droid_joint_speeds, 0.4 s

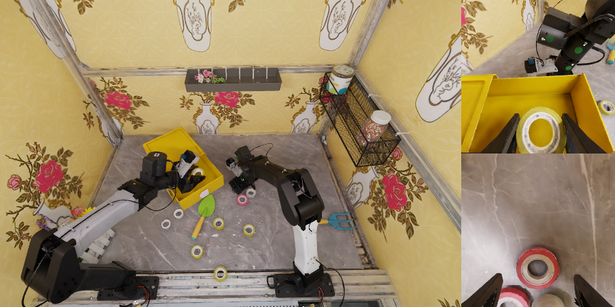R joints 25 117 82 -37 -6 -15, 401 -102 31, 24 22 -95, 66 -75 -1, 77. L joints -26 78 54 -6 26 17, 337 62 221, 52 -73 -45, -83 -56 -5, 48. Camera -131 -62 885, 65 0 -76, -1 -100 -2

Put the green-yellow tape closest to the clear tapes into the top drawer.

[0.00, 0.04, -0.01, 0.06, 0.00, 0.00, 0.15, -0.08, 0.32, 0.12, 0.03, -0.04, -0.02, 0.52]
